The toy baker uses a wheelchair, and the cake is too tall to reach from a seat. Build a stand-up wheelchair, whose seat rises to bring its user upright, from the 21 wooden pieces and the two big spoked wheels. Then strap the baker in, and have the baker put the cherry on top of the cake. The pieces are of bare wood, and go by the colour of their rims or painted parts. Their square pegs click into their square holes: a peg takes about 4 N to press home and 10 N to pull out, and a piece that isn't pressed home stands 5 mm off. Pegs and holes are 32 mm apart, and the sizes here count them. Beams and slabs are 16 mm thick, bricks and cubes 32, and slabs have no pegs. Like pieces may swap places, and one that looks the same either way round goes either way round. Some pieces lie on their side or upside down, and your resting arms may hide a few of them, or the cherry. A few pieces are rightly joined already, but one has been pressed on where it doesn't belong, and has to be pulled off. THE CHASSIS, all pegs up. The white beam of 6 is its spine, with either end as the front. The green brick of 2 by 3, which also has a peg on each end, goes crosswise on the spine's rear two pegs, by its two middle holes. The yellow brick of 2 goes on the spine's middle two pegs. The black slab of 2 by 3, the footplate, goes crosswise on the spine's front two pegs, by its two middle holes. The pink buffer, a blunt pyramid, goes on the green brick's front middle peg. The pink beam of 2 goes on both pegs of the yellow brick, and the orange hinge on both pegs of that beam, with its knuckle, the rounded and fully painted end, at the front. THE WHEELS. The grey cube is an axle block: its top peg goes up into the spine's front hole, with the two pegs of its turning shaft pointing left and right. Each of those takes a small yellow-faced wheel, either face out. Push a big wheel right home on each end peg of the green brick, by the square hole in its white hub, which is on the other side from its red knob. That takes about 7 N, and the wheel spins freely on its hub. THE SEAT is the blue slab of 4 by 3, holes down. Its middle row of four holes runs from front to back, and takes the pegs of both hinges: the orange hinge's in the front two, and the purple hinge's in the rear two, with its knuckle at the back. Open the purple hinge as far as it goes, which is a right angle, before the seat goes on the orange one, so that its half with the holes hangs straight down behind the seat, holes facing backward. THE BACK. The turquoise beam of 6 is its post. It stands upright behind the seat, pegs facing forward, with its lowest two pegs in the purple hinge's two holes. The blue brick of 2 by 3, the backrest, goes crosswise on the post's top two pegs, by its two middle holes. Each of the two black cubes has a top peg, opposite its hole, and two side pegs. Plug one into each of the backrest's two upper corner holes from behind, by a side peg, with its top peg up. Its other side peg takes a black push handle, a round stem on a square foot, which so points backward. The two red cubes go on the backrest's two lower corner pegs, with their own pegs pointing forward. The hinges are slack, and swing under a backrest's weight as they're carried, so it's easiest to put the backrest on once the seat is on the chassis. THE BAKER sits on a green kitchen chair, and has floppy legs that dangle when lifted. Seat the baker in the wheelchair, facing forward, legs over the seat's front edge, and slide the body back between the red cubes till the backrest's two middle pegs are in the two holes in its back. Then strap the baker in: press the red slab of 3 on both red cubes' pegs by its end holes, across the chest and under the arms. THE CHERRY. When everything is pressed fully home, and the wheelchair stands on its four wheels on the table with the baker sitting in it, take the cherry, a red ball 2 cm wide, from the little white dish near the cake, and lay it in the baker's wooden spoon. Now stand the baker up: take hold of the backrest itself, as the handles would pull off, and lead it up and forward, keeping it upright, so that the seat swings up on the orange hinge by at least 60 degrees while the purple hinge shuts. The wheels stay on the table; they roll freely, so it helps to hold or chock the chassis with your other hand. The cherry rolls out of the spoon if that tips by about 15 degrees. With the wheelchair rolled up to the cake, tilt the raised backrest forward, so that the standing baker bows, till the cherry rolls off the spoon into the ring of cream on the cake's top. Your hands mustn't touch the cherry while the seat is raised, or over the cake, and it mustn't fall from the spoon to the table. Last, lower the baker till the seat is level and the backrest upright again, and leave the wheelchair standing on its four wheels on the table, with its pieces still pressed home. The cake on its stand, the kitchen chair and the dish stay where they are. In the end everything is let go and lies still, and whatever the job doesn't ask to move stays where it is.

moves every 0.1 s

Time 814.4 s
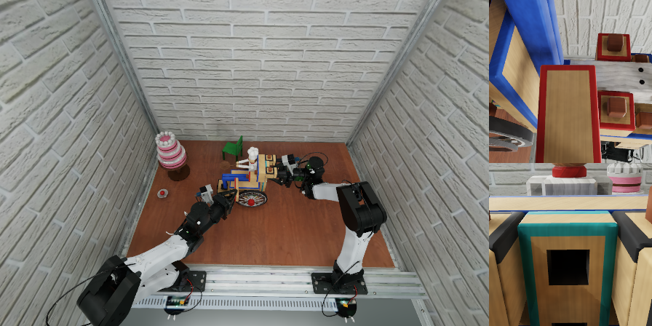C551 R529667373400498502502500600031 L498670352564511576508401508031

L510469499510506494490
L510469499510506494490
L510469499509506494490
L510470499509506494490
L510470499509506494490
L509470499509506494490
L509470499509506494490
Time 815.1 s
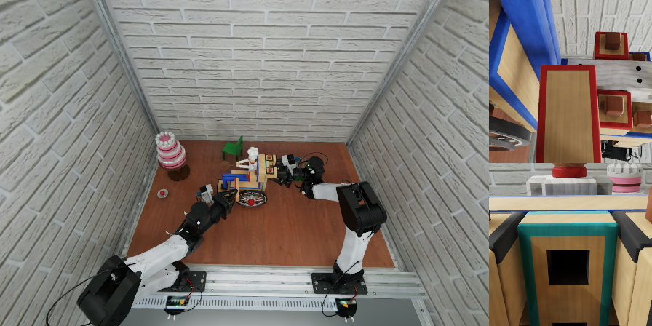C551 R529667373400498502502500600031 L498670352565511576507401508031

L509470499509506494490
L510471499509506494490
L510470499509505494490
L510470499509505494490
L509470499509505495490
L509470499509505495490
L509470499509505494490
L509471499509505494490
L509471499509505494490
L509471499509505494490
L509471499509505495490
L509472499509505495490
L509474499508505495490
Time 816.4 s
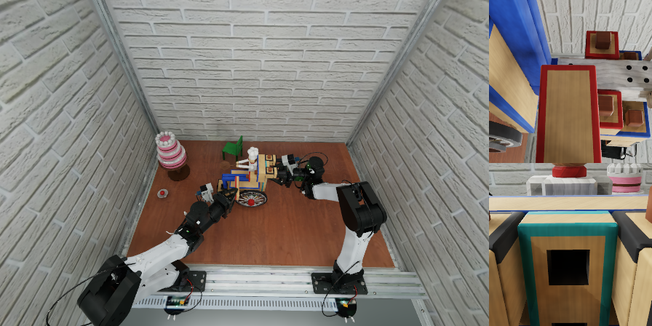C551 R529667373400498502502500600031 L499668352565508575506400506031

L508477498507505496490
L508478498507505496490
L507478498507504496490
L507479498507504496490
L507479498507504496490
R500498500 L507477506507505495490
R500496500 L507476511508505494490
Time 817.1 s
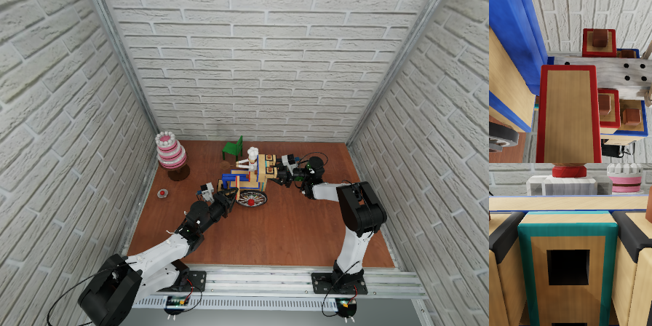C551 R529667373400498502502500600031 L499668353566508575506400506031

R500496500 L507475511508505494490
R500496500 L508472509509506493490
R500497501 L508470507510506493490
R500497501 L508471508509506493490
R500497501 L508473507509506493490
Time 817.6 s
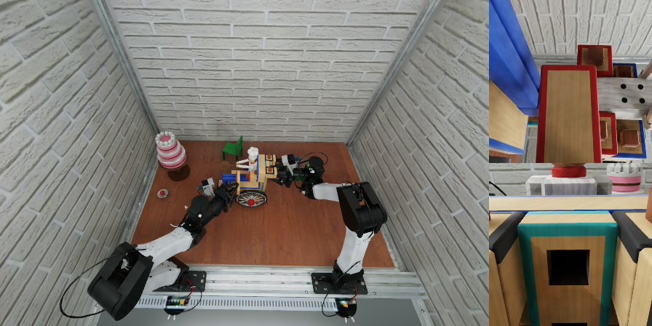C551 R529667373400498502502500600031 L499667358567506574504400504031

R500496501 L507474504508505494490
R500497501 L507474504508505494490
R500497501 L507474505508505494490
R500497501 L507475506507505494490
R500497501 L506478503507505494490
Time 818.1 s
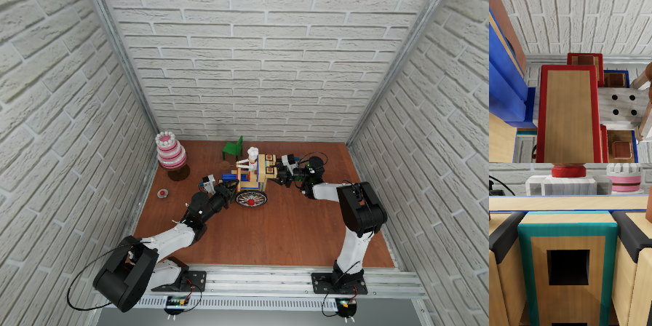C551 R529667373400498502502500600031 L500666361568503574502400502031

R500497501 L506478500507505495490
R500497501 L506479499507504495490
R500497501 L505480499506504496490
R500497501 L505480499506504496490
R500497501 L505481499506504496490
R500497501 L505481499506504496490
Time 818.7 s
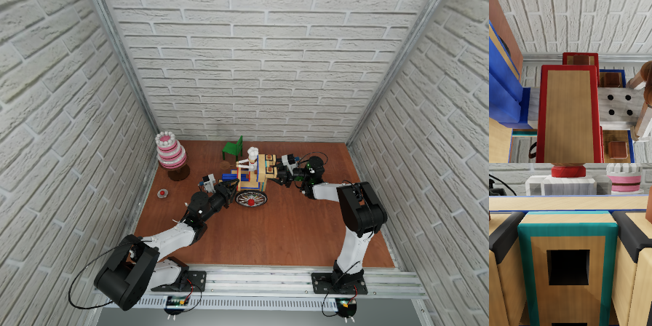C551 R529667373400498502502501600031 L500665361568502573502400501031

R500497500 L505481499506504496490
R500497500 L505481499506504496490
R500497500 L505481499506504496490
R500497500 L504483499505503496490
R500497500 L503488499503502497490
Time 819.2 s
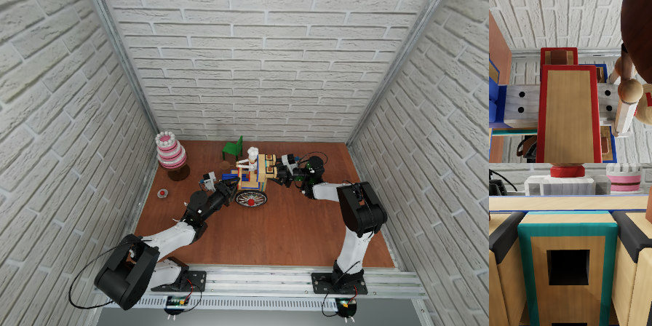C551 R529667373400498503502501600031 L501661361570497571499400497031

R500497500 L502494499
R500497500 L501498499
R500497500
R500497500
R500497500
R500497500
R500497500
R500497500
R500497500
R500497500
R500497500
R500498500
R500498500
R500498500 L500503501499499501490
R500498500 L499507501498499502490
R500498500 L499510502497498502490
R500498500 L498512503497498503490
R500498500 L499512508497498503490
R500497500 L499512513497498503490
